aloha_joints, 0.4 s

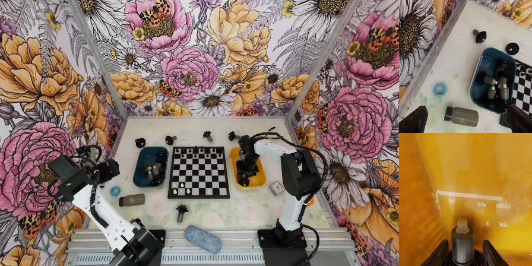R joints 18 109 73 -60 -11 15, 284 -177 31, -18 14 -97, 3 -99 -15, 42. L joints 51 56 64 -64 29 16, 207 435 255, 69 9 -72, 35 -91 22, 92. Camera -129 61 887, 64 -1 -77, 0 -100 1
[0.893, 0.971, 1.126, -1.114, 0.497, 0.284, 1.00, 0.316, 1.909, 1.266, -1.050, -0.196, 0.265, 0.46]

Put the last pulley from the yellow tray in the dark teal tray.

[0.893, 0.971, 1.126, -1.114, 0.497, 0.284, 1.00, 0.328, 1.925, 1.260, -1.027, -0.196, 0.275, 0.41]
